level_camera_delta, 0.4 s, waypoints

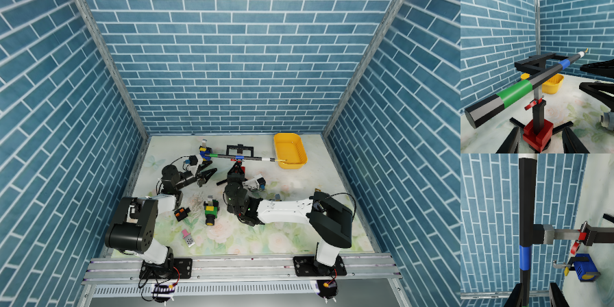R 32 646 457, 6 5 100, 7 100 -5, 27. L -73 671 479, 86 -2 51, 51 0 -86, 43. Camera 877, 1 77 64, 100 -1 0

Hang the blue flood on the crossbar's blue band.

R511477495503506507501 L500500499500500500501
